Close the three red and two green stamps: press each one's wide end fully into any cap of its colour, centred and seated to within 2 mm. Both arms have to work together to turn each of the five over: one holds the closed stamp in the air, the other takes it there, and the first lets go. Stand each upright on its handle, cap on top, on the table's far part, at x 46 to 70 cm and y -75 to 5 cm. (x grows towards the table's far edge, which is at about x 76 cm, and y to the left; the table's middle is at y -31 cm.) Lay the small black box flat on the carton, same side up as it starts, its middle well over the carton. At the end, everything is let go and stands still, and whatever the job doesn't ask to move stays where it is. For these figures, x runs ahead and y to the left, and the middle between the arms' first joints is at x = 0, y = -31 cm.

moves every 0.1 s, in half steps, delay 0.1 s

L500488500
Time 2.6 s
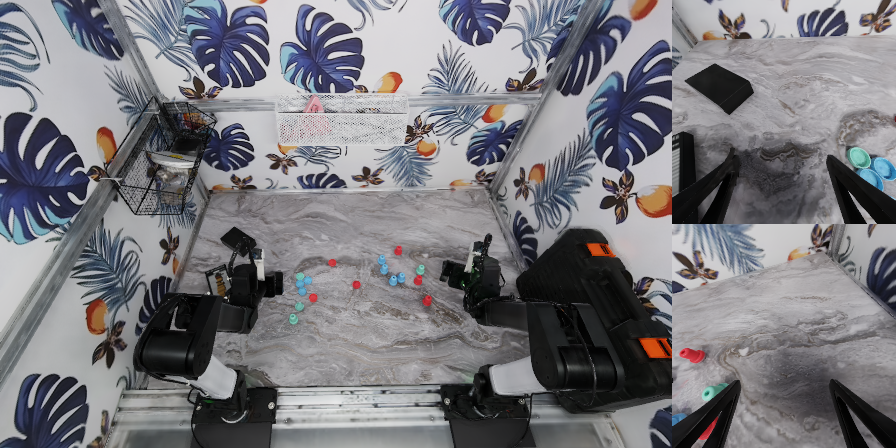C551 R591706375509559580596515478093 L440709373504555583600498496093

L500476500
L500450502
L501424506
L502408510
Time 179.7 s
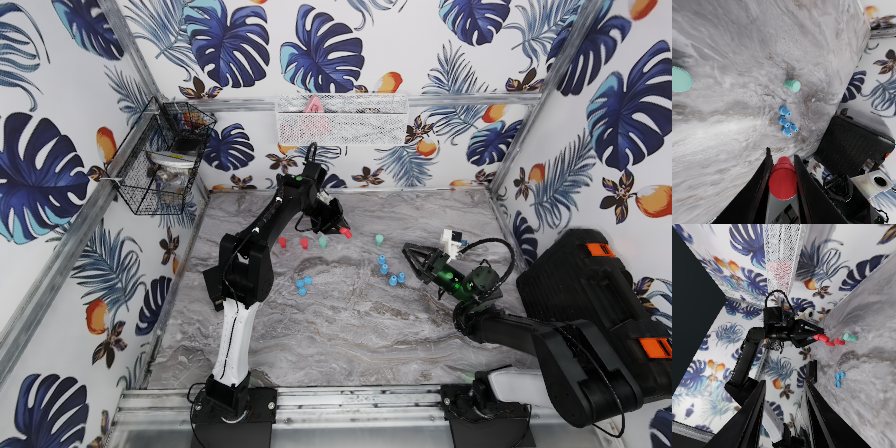C551 R539657361422489562507596526040 L504683392561579505577439520025

R500520490492496499500 L499562547548530538500
R500520490492496499500 L499558551548530538500
R500518490492496499500 L500558553548530538500
R500518490493496497500 L500560553548530538500
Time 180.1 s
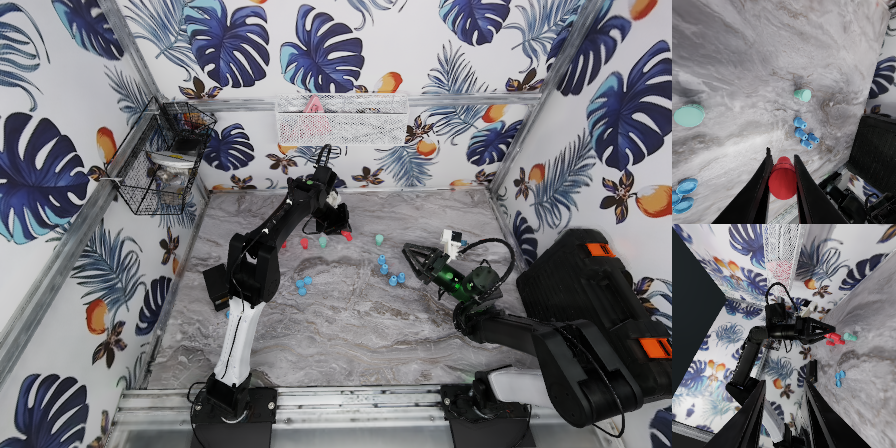C551 R539657360422489561506596526040 L506690396550586512586449497025

R501518492493496497500 L500558553550530538500
R501518492493498497500 L499558551550530538500
R501518492493498497500 L497564547550530540500
R501518492493498497500 L497564547548530540500
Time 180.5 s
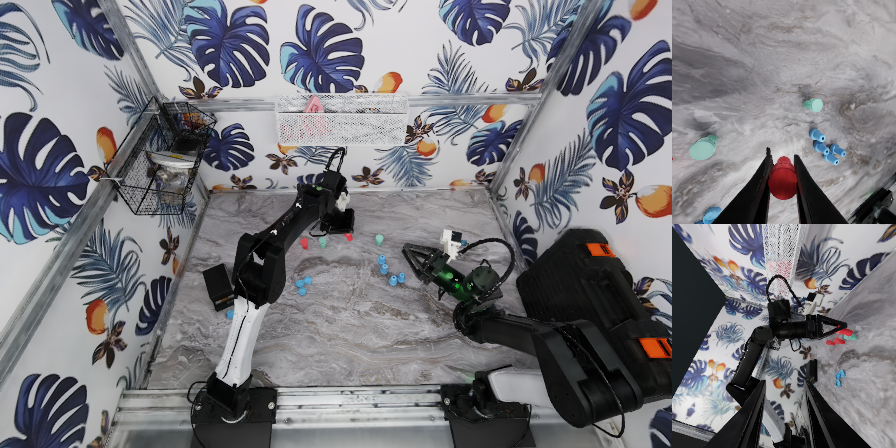C551 R539657360422489561506596526040 L507695400541589522590465476025

R501518492494496499500 L496562545548530538500
R500518490494496499500 L497558547550528538500
R500518490494498499500 L493554540542522531500
R501518492494498499500 L492544534535516526500
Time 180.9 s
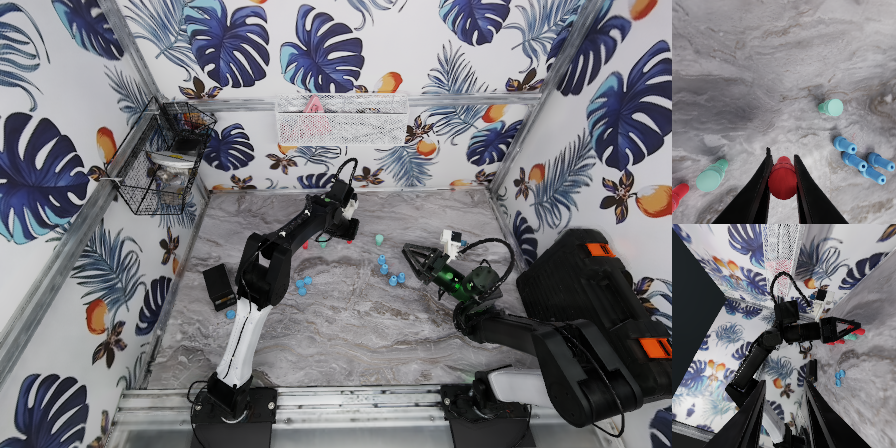C551 R539658360422489561506597525040 L508704403532589532589483457025

R501516492494498499500 L494532534528510517500
R500516490494496499500 L493526530523506512500
R500516490494496499500 L495528525518502509500
R500516490494496499500 L493534518512500508500
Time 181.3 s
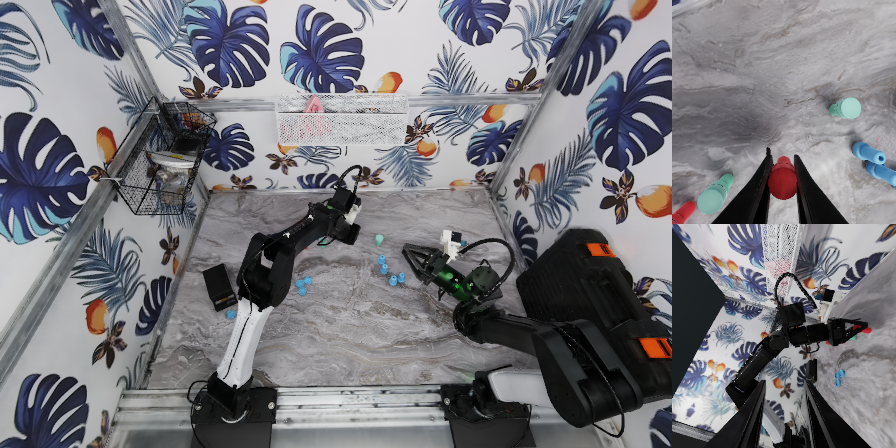C551 R539658360422489561507597525040 L508707405529588538587492451025

R501516492494498499500 L493532516510500508500
R501516492494498499500 L492534514510500508500
R501514492 L492540512508500509500
R501512494 L490546510506500509500
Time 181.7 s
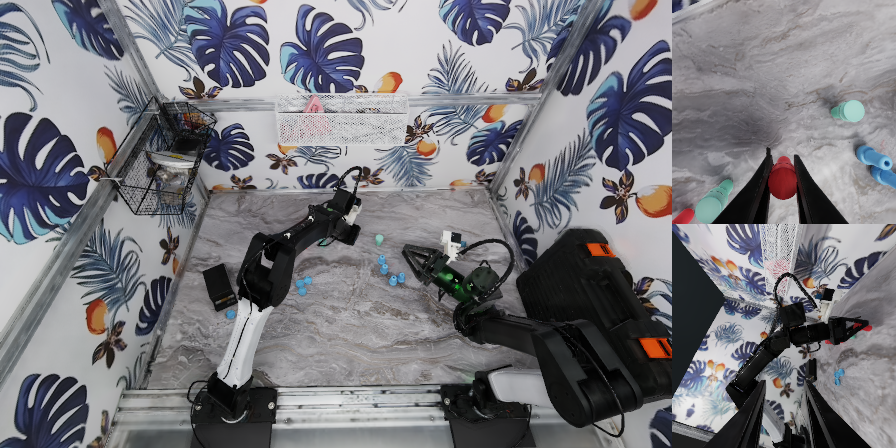C551 R539658360422490561507597525040 L508708406530587540586493450025

R501512494 L492540510508500509500
R501510494 L492534510508500509500
R501510494 L492530510506498509500
R501510494 L492524512508498509500
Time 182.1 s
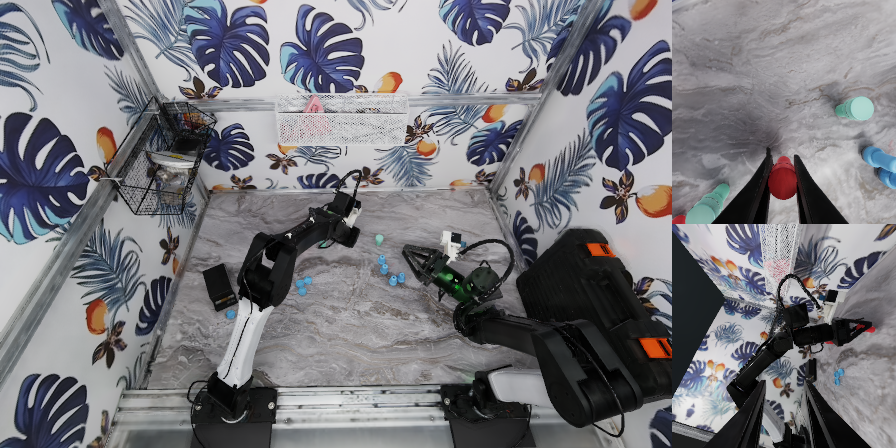C551 R539658360422490561507597525040 L508711405530587540586493450025

R501510494 L492524512508498509500
R501510494 L492524512508498509500
R501510494 L492524512506500509500
R501510494 L492524510506500509500
R501510494 L493522507505500507500
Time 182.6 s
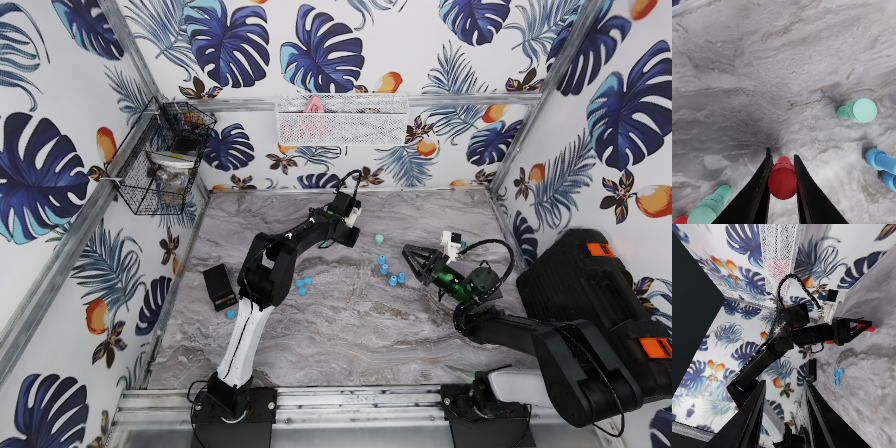C551 R539659360422490561507597524040 L508711406529587541587494450025

R501508494 L495516507505500505500
R499506496 L495514507505500505500
R500504498 L495516505503500506500
L495514505503500506500
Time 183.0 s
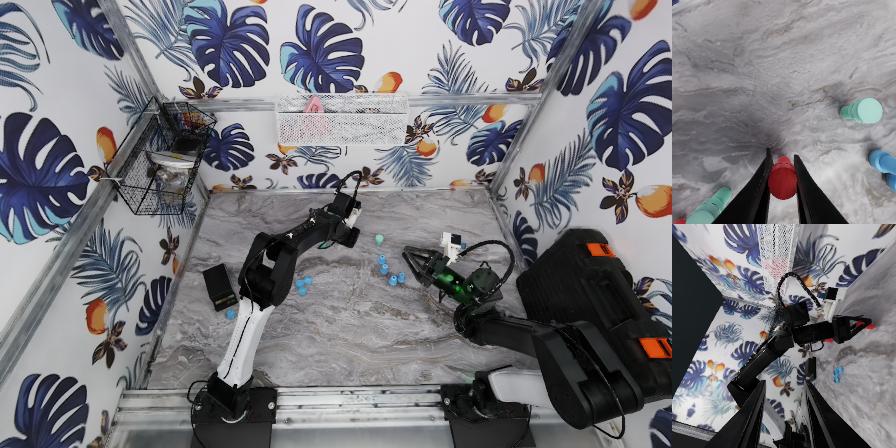C551 R539659359421491561507597523040 L508712406529587541587495450025

L495516505503500506500
L494516503503500506500
L495514505503500506500
L495514505503500506500
L495514505503500506500
L495514505503500506500
L495514505503500506500
L494514503503500506500
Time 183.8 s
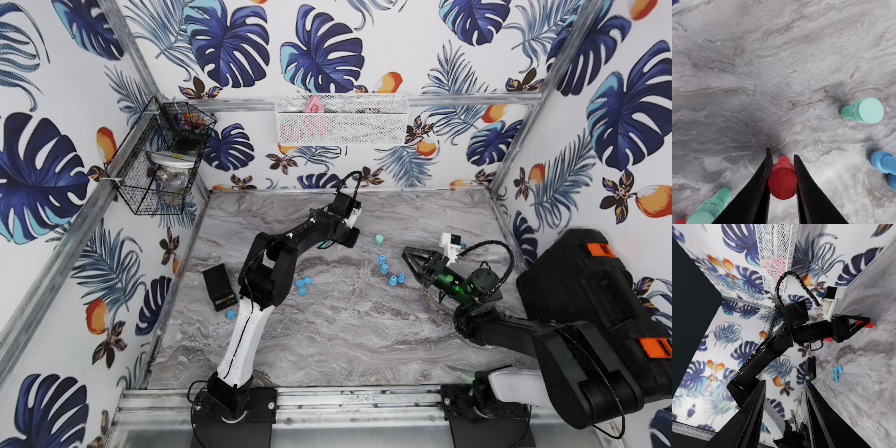C551 R539660359421491561507597523040 L508712406528587541587495450025

L496510503
L498506500
L498504500
L500504500
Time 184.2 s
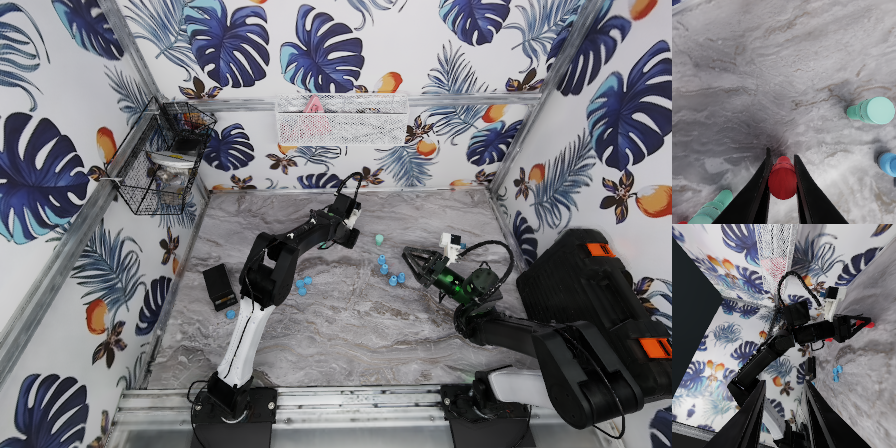C551 R539660359421491561507597523040 L507713407527587542587498450025

L500506498
L500508498
L500512500
L498516498
L498518498
L498514498
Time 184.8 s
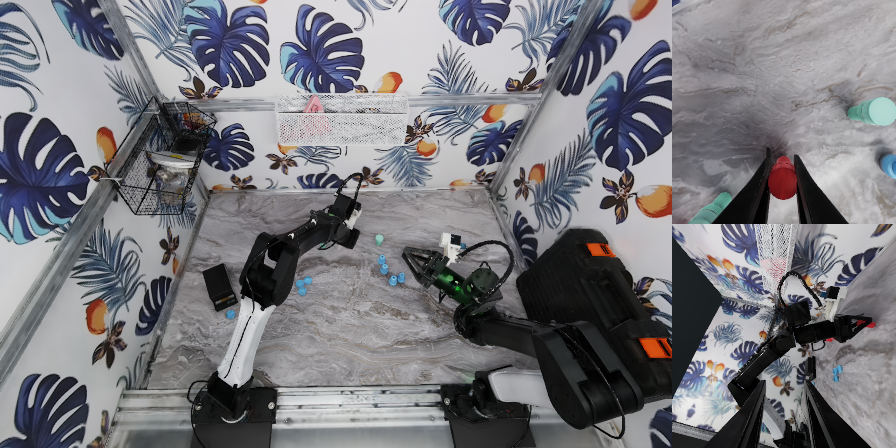C551 R539660359421491561507597523040 L508714407527587542587498450025

L498510500
L498510498500500500521
L498510498500500500521
L497508496498500500514
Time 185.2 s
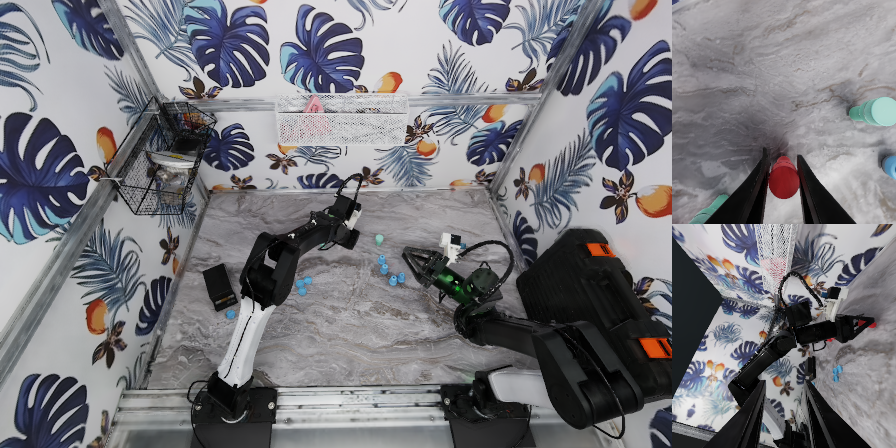C551 R539660359421491561507597523040 L508715407527586543587498450038

L498506498
L498504498
L498504498
L498504498
L498504498
L498488498
L498474498
L497432496
L495390495
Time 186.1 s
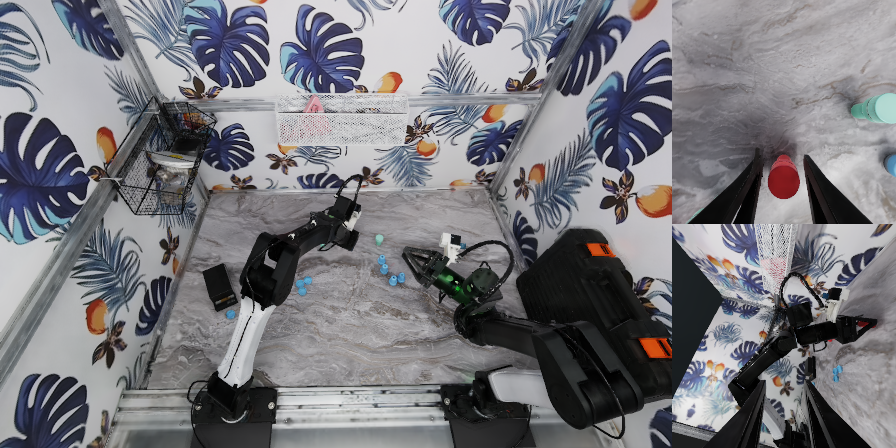C551 R539660359421491561507597523040 L507715406526587541587498450045

L482368471
L464362439
L459384430
L465414443
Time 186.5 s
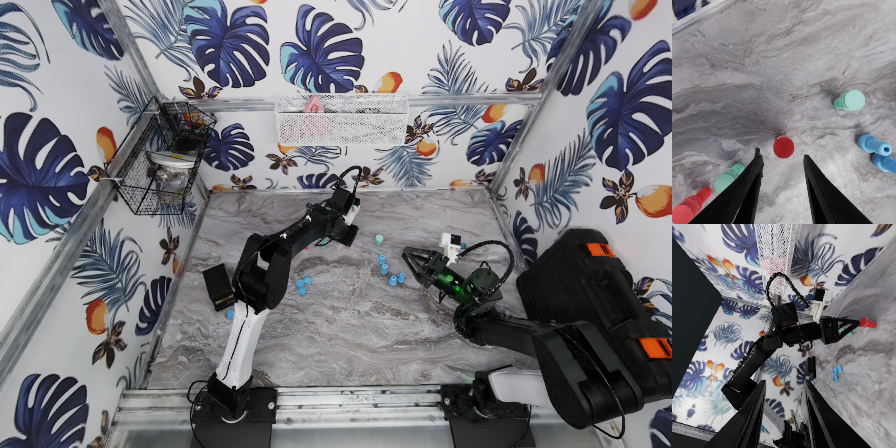C551 R539660359421491561507597523040 L505703402526588541587498450045

L477448462
L480472469
L485472474
L488458480506500497500
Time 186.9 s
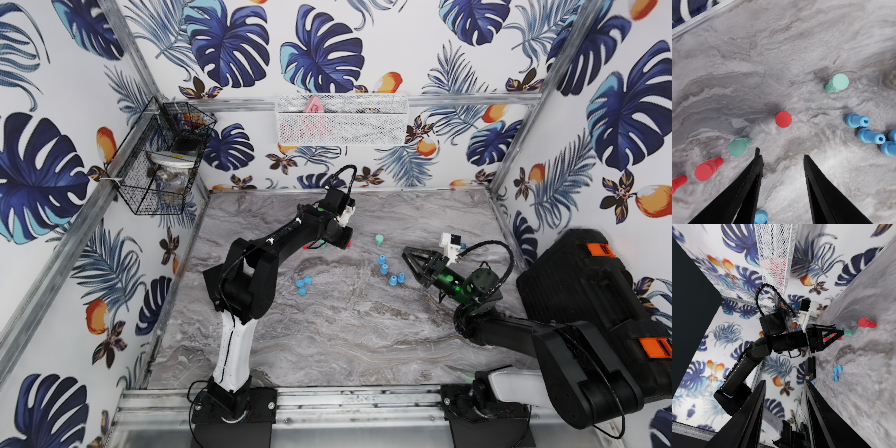C551 R539660359421491561507597523040 L501698395525588540587498450045

L489448484508500497500
L489446486509498494500
L489450486507498495500
L492456487508500497500
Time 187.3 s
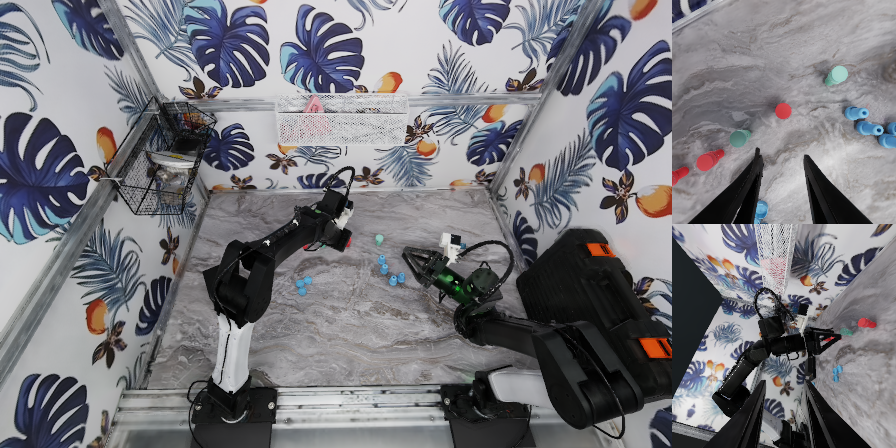C551 R539660359421491561507597523040 L499697393525589539587498450045

L495458495508500497500
L497460496508498497500
L498462498508498497500
L498460498508498497500
L498462498507498495500
L498462498507498495500
L498462498507500495500
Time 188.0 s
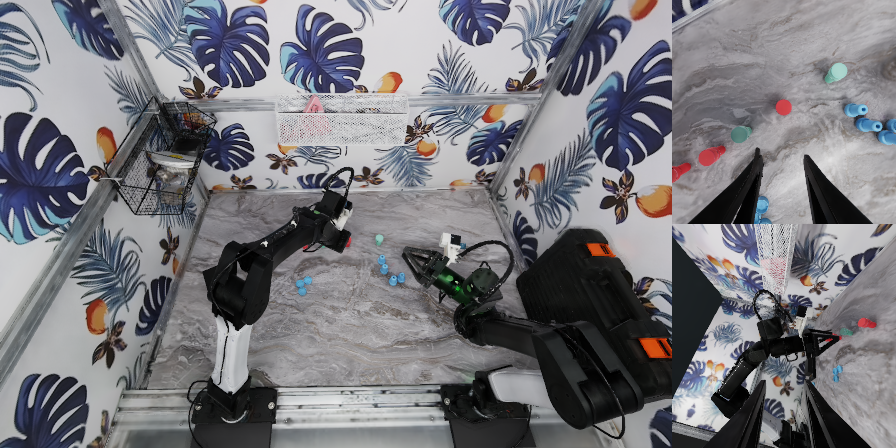C551 R539660359421491561507597523040 L499697392525589539587498450045

L500458500507500495500
L500458500507500495500
L500458500507500495500
L500458500507500495500
L500458500507500495500
L500462500507500495500
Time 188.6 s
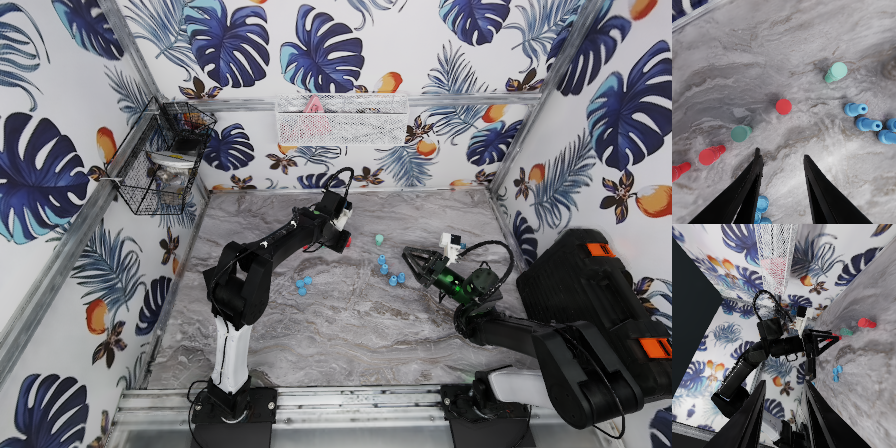C551 R539660359421491561507597523040 L499696392525588540587498450045

L500474500
L498492498
L498504498
L498506498
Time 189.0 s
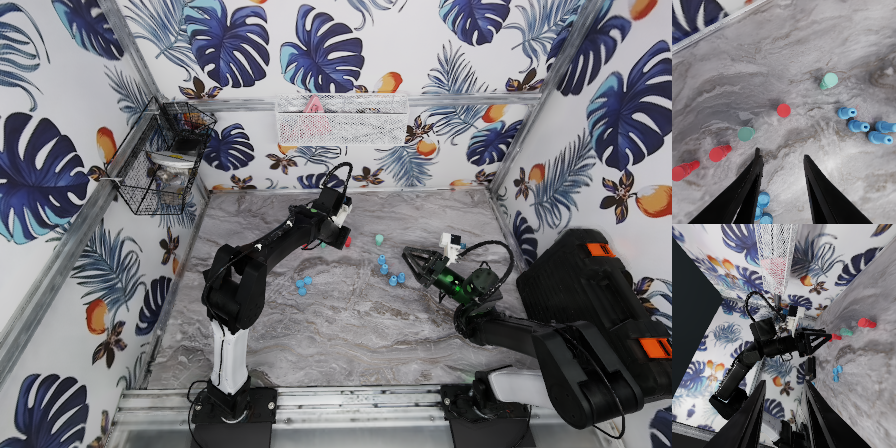C551 R539660359421491561507597523040 L499691392527586543587498450045

L500506498
L500506498
L498506498
L498506498
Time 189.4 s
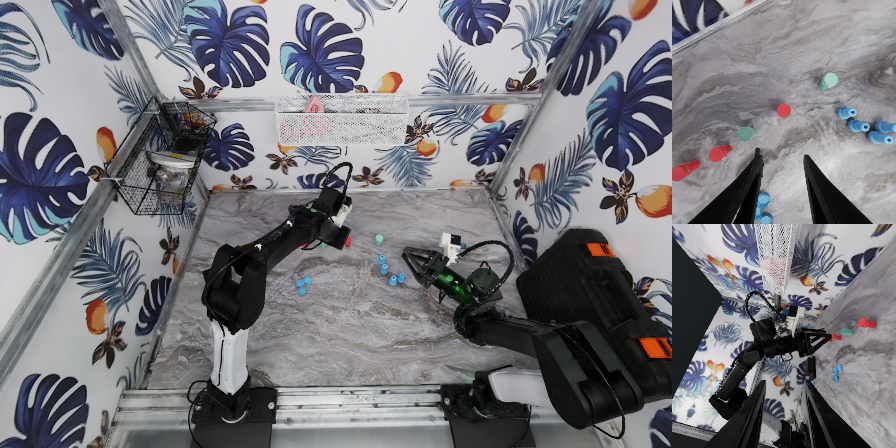C551 R539660359421491561507597523040 L499691392527586543587498450045

L498506498
L498506498
L498506498
L500504498
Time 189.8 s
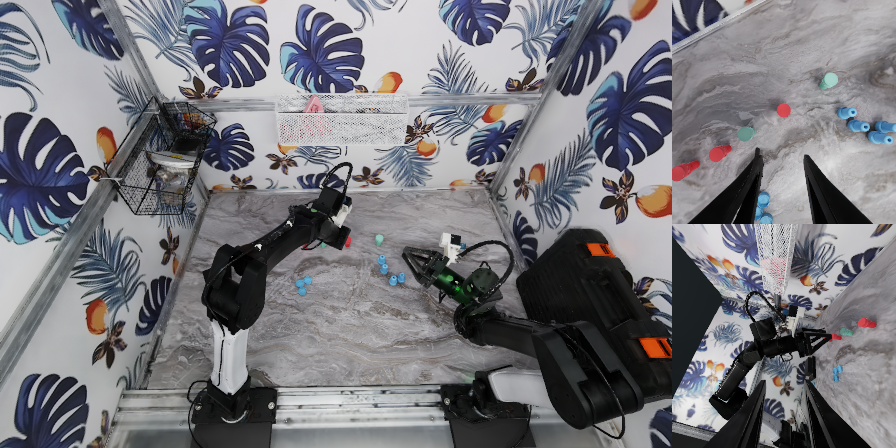C551 R539660359421491561507597523040 L499691392527586543587498450045

L500504498
L500504498
L498504498
L498506498
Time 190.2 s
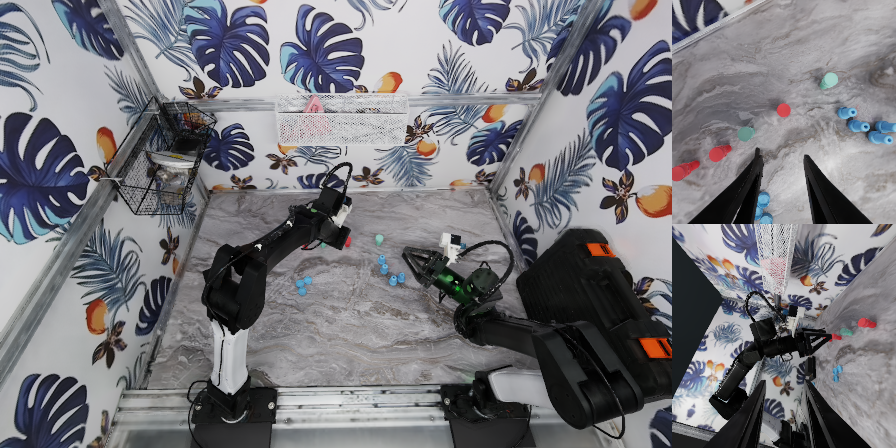C551 R539660359421491561507597523040 L499691392527586543587498450045

L498506498
L500504498
done
